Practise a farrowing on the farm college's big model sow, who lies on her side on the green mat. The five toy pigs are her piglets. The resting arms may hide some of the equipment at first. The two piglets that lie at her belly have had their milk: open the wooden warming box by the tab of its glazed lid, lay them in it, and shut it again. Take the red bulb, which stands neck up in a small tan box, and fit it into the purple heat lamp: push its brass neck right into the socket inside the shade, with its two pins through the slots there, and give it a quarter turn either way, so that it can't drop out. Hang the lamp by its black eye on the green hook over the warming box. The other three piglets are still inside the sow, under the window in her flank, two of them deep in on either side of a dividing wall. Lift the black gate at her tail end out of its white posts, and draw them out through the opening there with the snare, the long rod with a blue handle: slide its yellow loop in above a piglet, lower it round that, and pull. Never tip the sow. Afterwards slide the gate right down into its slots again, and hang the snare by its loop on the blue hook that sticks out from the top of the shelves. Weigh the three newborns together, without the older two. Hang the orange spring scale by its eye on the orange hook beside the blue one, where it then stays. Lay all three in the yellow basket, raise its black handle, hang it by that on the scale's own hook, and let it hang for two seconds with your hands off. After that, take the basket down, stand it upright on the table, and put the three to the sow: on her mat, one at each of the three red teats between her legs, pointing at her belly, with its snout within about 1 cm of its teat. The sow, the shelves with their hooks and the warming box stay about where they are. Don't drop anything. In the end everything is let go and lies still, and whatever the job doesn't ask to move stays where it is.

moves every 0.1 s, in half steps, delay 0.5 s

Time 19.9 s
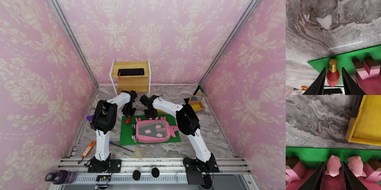C551 R516697343500600501600500508044 L471695345495599485596500472039

R501508499499500501495 L499512499
R501508499499500501495 L497510497
R501508499497500500495 L499506499
R501506499497500500495
R501506499497500500495
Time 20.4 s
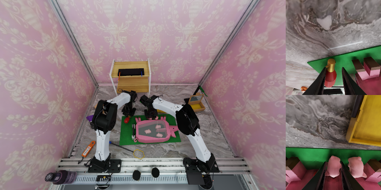C551 R516697343500600501600500508035 L471695345495599485596500472039

R501504499499500501495
R501502499499500501495
R501502499499500501495
R501502499499500501495
R501502499499500501495
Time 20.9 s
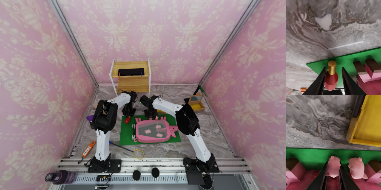C551 R516698343500600500600499508026 L471697345495599485596500472039

R501502499499500501495
R501488499499502501508 L500484500
R503472500 L500470500
R507444501 L491444497503498500500
R511416502503502500500 L484418496507496498500
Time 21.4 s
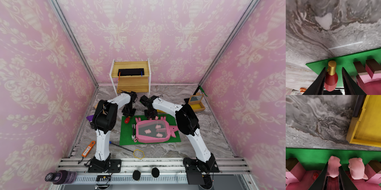C551 R516698343501600500600499508022 L470697344495599485596500472039

R536410506509500503500 L461410489517492499500
R560416506513500504500 L441406484527486498500
R575422507516500504500 L427418479528482499500
R583434519520500505500 L421440482531482502506
R583448525526498505500 L425456490533482503506
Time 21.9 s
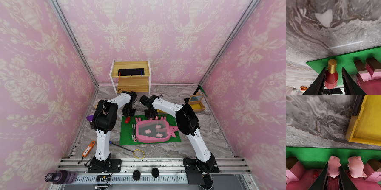C551 R516697343501600499600499508022 L470696343495598483596501473039

R587458526526498505500 L423464489533482503500
R562460527524498503500 L443466502530486503500
R559458533526498505500 L441470505533486503500
R563458532528496505500 L438476502534486502500
R580460525528496505500 L422478493535484503500
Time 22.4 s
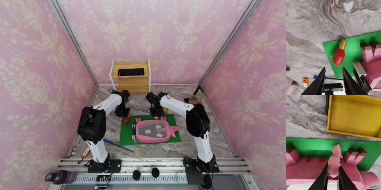C551 R528687341500600502600499508022 L459684338497600493598502482043

R565458527526498505500 L438474502531488504500
R563458532528498505500 L442472506534492504505
R566460529530496503500 L439478507534492504505
R583464519528496502500 L426480494534488504500
R565462522526498502500 L441476502531492504500
